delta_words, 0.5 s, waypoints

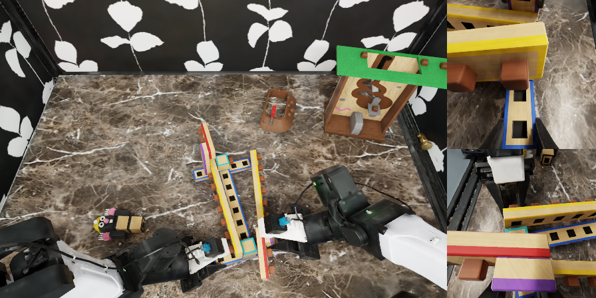R 96 628 162, -75 66 -3, -5 0 100, 31. L -17 699 137, 80 56 22, 26 0 -97, 31. Camera 712, -1 85 53, 100 1 0

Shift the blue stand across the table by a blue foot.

R right 9 up 12 near 3 tipaway 2 ccw 1 tipleft 1 close 31 L up 1 away 1 tipright 1 close 31
